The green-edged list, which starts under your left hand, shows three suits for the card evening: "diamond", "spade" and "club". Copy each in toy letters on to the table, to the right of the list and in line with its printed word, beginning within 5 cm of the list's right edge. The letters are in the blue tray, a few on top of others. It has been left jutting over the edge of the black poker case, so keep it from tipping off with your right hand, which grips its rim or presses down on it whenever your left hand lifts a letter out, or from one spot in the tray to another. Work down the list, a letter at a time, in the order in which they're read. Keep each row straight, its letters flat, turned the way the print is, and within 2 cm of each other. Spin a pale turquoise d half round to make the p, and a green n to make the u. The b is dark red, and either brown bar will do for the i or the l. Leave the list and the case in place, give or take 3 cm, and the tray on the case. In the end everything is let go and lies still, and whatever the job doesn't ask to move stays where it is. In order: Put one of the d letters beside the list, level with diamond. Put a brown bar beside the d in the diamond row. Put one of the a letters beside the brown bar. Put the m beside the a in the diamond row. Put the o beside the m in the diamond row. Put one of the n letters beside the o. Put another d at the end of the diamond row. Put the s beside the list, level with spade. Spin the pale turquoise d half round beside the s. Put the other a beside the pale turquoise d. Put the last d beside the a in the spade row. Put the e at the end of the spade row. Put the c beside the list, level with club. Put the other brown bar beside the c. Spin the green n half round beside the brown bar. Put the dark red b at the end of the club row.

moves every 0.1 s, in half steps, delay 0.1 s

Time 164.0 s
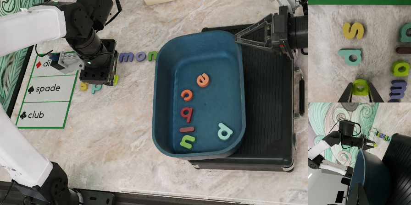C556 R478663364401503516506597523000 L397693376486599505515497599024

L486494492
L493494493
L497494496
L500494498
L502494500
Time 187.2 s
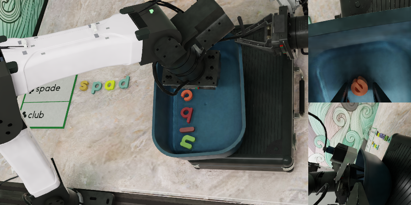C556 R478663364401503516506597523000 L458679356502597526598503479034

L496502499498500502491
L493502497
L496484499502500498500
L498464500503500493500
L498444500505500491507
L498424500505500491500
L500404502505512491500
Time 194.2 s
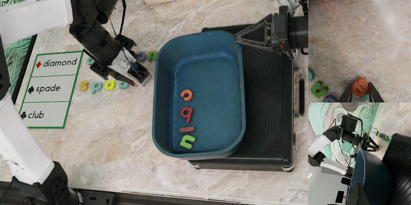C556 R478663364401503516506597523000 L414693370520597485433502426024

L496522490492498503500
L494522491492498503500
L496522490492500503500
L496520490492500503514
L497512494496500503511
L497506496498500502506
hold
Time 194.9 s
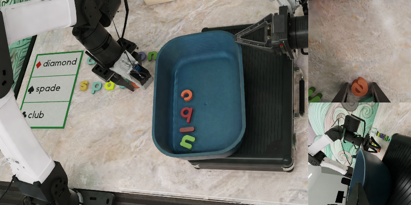C556 R478663364401503516506597523000 L414695369519597482433499426036

L501482504506500499500
L502464510514500498500
L504434510514500498500
L503408508512500498500
L505378503508496501500
L506358499507492503500
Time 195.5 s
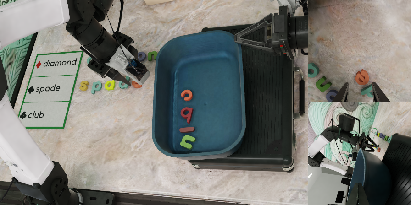C556 R478663364401503516506597523000 L415688371520597486434503425036

L509346484505482507500
L515344469502474512500
L530364450500468514500
L540386440499462516500
L549424431499462516500
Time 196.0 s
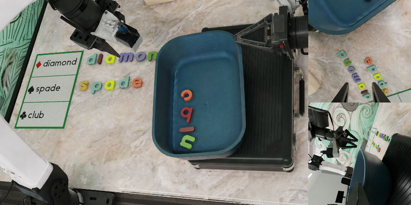C556 R478663364401503516506597523000 L421661371519598495443507418036

L554450434499462516500
L551466442502464514500
L555472452506464513500
L559474455510464510500
L565478456510466508500
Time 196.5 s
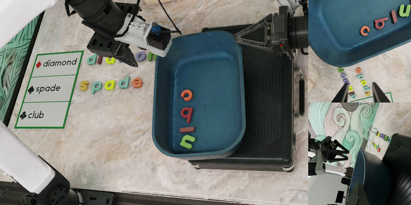C556 R478663364401503516506597523000 L434655358511599495457500410036

L546482474509472507500
L545498478507468507500
L549514475508466511500
L543516480508470509500
L540534485509476507500
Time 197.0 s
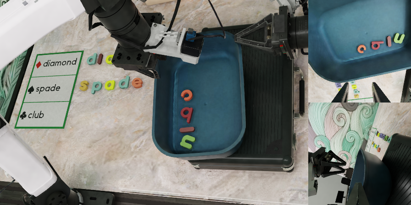C556 R478663364401503516506597523000 L444656349504600497472498404036

L530548497511476502500
L523550502511480502500
L519556505508488501500
L518548511510494498500
L514544512510496496500
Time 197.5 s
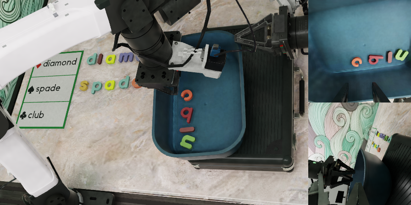C556 R478663364401503516506597523000 L448666346500600498483498402036

L512538512510498496500
L514532512510500496500
L512526512508502497500
L512522510508502497500
L510520508508502497500
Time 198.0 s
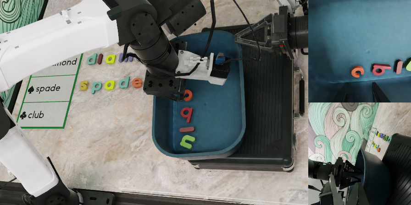C556 R478663364401503516506597523000 L448673346500600499485499401036

L508518509508502499500
L510518508506502499500
L510514508506502499500
L507510507506502499500
L505506505506502499500
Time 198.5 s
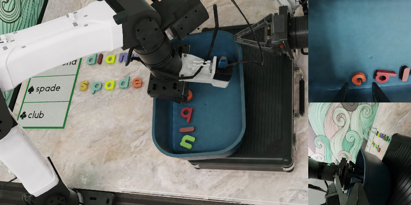C556 R478663364401503516506597523000 L449676347501600499485499401036

L505502505506502499500
L505500505506502499500
L503500506506502499500
L503500504
hold
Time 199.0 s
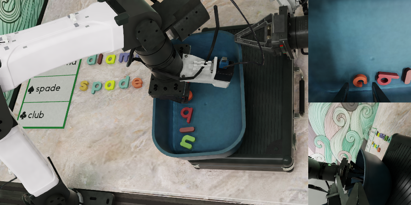C556 R478663364401503516506597523000 L449677347501600500485501401036

L502496502
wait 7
L498504500498500502500
L498510500498498502500
L496514501497498505500
L496518499497498505500
L496518499495498507500
L496520499495498507500
L496520499495498507500
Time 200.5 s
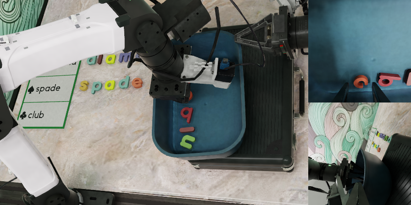C556 R478663364401503516506597523000 L449677347501600502484502401036

L496518499497498505500
L496514501497498505500
L496514501497498505500
L496514501
L496514499497498505500
L496512501
L496508501
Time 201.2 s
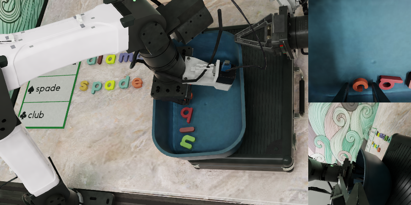C556 R478663364401503516506597523000 L449679347499600500484500401036

L498504500
hold
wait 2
L500502500500500500483
L500502500500500500483
L500502500500500500491
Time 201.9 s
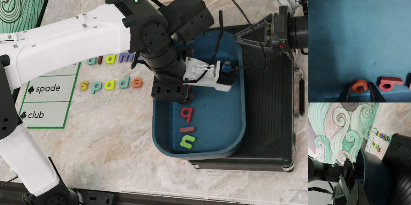C556 R478663364401503516506597523000 L449680347498600500485500401025

hold
L502482502503500495500
L505464503506500489500
L505440503506496489506
L504418501506492489500
L504398501507478491500
L500392502505464491500
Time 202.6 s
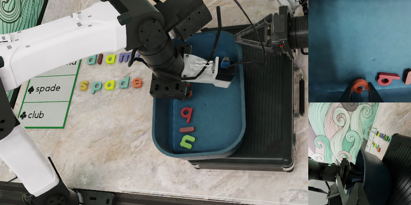C556 R478663364401503516506597523000 L449675348500600501487501401023

L484396499503454495500
L467402498502448498500
L449414497500444498500
L436422503502442498500
L424438505502440498500
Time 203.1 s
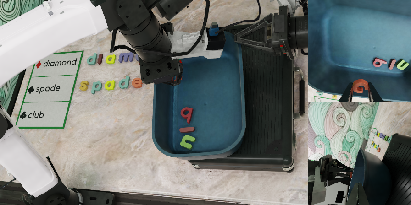C556 R478663364401503516506597523000 L447661349501600502514502401023

L420452508502442498500
L418468506502442498500
L417484502500442498500
L421492503502444498500
L424496505503444495500
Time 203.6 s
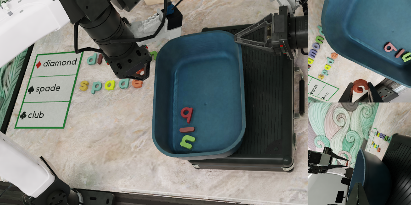C556 R478663364401503516506597523000 L433657351500600501550501413023

L428500506503444495500
L430502508505446495500
L437508511507446493500
L439510513507446493500
L439514513509446492500
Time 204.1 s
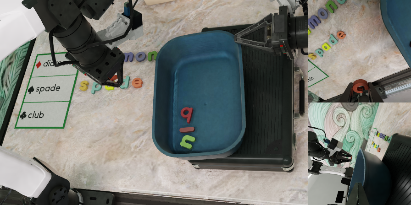C556 R478663364401503516506597523000 L417661352498600499577501436023

L442516514509446492500
L444518514509446494500
L446520515509446494500
L446520517509446494500
L444522518511446494500
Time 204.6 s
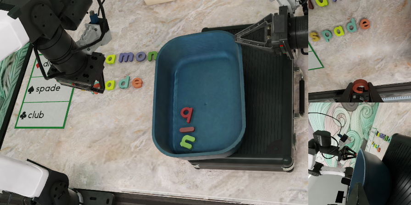C556 R478663364401503516506597523000 L404668354498600498595502468023

L446522517511448494500
L446522517511448494500
L446522517511448496500
L445522520511448496500
L447522519511448496500
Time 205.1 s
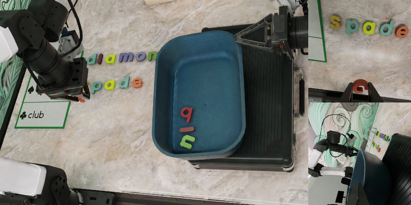C556 R478663364401503516506597523000 L391675356498600498600502503023

L447524521511448496500
L448530519511448496500
L454536518510450496500
L470526515510464496500
L481526518510468498500
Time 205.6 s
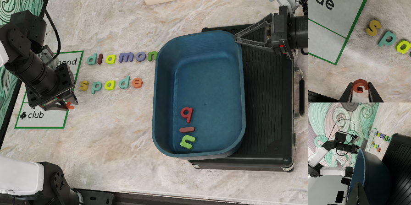C556 R478663364401503516506597523000 L379683357499600499593502537023

L487522517510470498500
L486526515508470499500
L486524513506474499500
L492512512508482499500
L496508511508488499500
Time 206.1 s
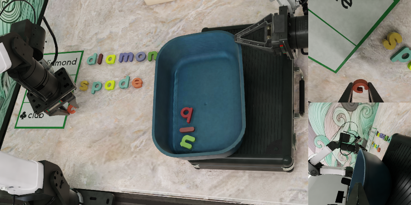C556 R478663364401503516506597523000 L376689358499600500585501552023

L497508509508490499500
L497510507506490499500
L497514507504490499500
L497514507504490499500
L497510507504492499500
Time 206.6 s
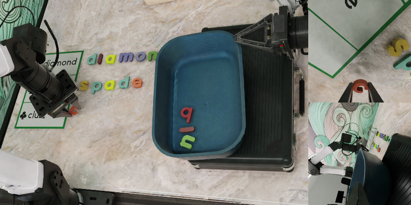C556 R478663364401503516506597523000 L376692359499600501582500557023

L499502506506494499500
L499496506506496499500
L499496504
L499494504
L498494502
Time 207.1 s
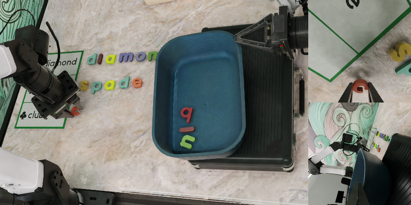C556 R478663364401503516506597523000 L376694359499600502580500559023

L498494502
L500494502
L500494502
L500494502
hold
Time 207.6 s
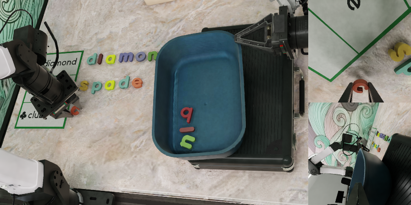C556 R478663364401503516506597523000 L376693359499600503580498560023

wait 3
L500506498496496501500
L497512496494492499500
L499516492492492499500
L499518492490494500500
L499516494492498499500
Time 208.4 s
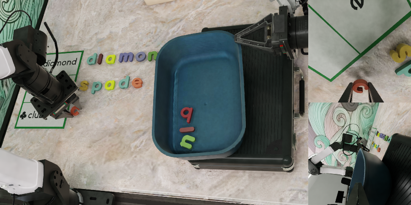C556 R478663364401503516506597523000 L376694359500600502578499562023

L499514494492498499500
L499510496
L500508498
L500506498
L500506498
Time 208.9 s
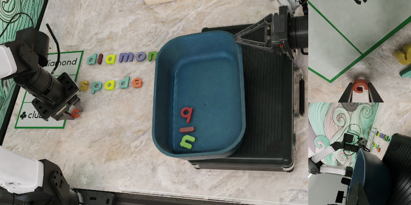C556 R478663364401503516506597523000 L376695358500600500578500563023

L500504500498500500515
L500502500498500500515
L500500502500500500510
hold
L498480514513500502500
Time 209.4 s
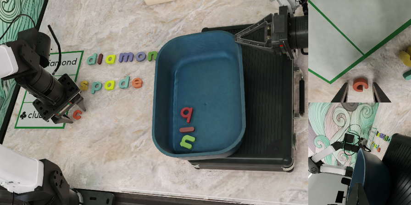C556 R478663364401503516506597523000 L376696358500600498578501563037

L498460525523500502500
L505434519521500502500
L512414512514500502500
L534400494506502501500
L552390475
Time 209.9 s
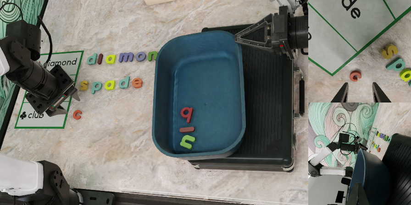C556 R478663364401503516506597523000 L376686361499600508577495564037

L570388457496510501500
L574388447492514501500
L575392442490522502500
L575394438489526504500
L578400436489528504500
